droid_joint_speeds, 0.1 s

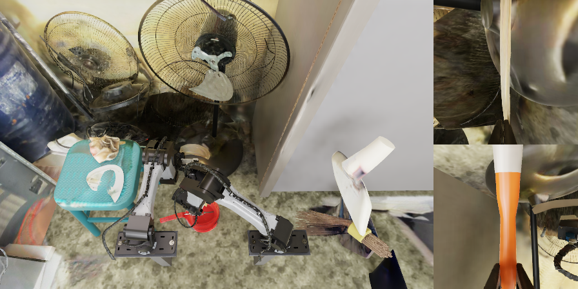R joints 61 158 70 8 56 -99, 297 20 258, 77 -32 -55, 40 91 4, 16. L joints -5 182 85 64 8 93, 511 163 177, 82 -21 -54, -53 9 -84, 4. Camera -171 0 1386, 52 -2 -85, -1 -100 1

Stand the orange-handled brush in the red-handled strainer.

[0.12, 0.54, 0.40, -0.15, 0.01, 0.33, 0.90, -0.01, 0.03, -0.01, 0.03, -0.02, -0.01, 1.00]
